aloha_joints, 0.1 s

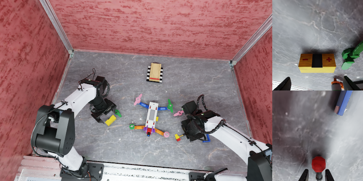R joints 25 90 47 -47 1 91, 219 -208 22, 1 -2 -100, -91 -41 0, 24. L joints -8 104 68 -65 18 -58, 262 216 55, -22 -26 -94, 78 -63 -1, 75. Camera 25 54 827, 47 3 -88, 8 -100 1
[-0.145, 1.809, 1.188, -1.141, 0.306, -1.005, 0.78, 0.433, 1.566, 0.823, -0.828, 0.013, 1.584, 0.25]

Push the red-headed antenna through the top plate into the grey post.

[-0.145, 1.809, 1.188, -1.141, 0.306, -1.005, 0.79, 0.434, 1.565, 0.814, -0.826, 0.013, 1.584, 0.25]
